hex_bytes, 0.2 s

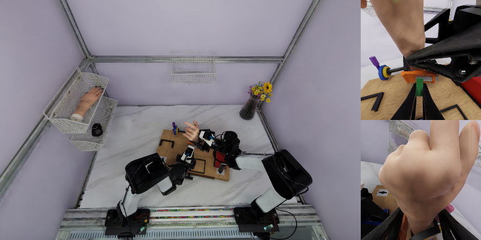R 91 701 463, -87 9 48, 42 -36 84, 61. L 71 768 423, 42 3 91, 90 8 -42, 12. Camera 883, 1 77 63, 100 -1 0

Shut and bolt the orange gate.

7FD7FC7FF800800800C8480581080F8948017C2FFF
